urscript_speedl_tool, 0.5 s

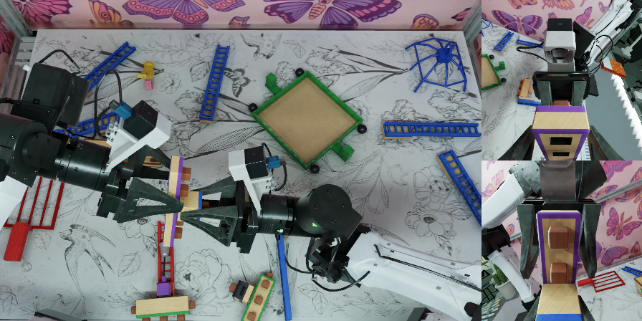R -73 566 176, -98 -19 4, -4 39 92, 31. L -89 530 190, 90 41 -13, 4 -38 -93, 54. Camera 866, 0 92 40, 100 0 0

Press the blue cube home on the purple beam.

speedl(in_tool([-0.013, 0.013, -0.069, -0.04, -0.05, 0.07]), a=5) # right
rq_move(255) # right
speedl(in_tool([0.000, 0.000, 0.000, 0.00, 0.00, 0.00]), a=5) # left
rq_move(102) # left
